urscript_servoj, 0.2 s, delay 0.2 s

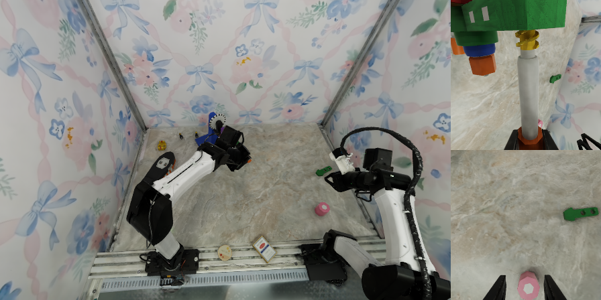R joints -20 54 57 -64 -19 -29, 228 -327 216, 55 14 -82, 25 -97 0, 33. L joints -37 93 79 -33 15 -72, 330 -3 220, 36 -61 -70, 32 -63 71, 19. Camera -123 113 859, 62 -3 -78, -5 -100 1
servoj([-0.3416, 0.9362, 1.0000, -1.1121, -0.3237, -0.5063]) # right
rq_move(165) # right
servoj([-0.6529, 1.6291, 1.3843, -0.5770, 0.2605, -1.2575]) # left
rq_move(204) # left

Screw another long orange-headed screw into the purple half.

rq_move(163) # right
servoj([-0.6448, 1.6371, 1.4093, -0.6005, 0.2511, -1.2624]) # left
rq_move(213) # left
